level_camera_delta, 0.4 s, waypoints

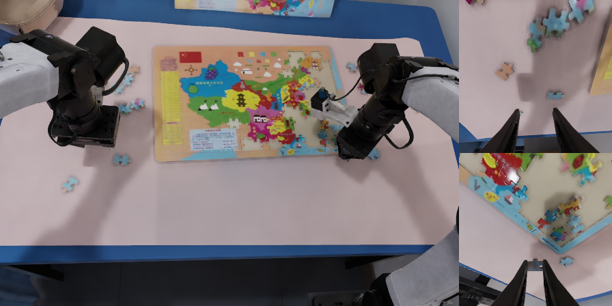R 325 647 314, 2 100 -4, 67 2 74, 25. L -175 646 301, 1 100 -1, 100 -1 -3, 51. Camera 700, 11 90 41, 99 -12 0

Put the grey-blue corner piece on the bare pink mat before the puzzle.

R358507439503441502494 L500500500500500500499
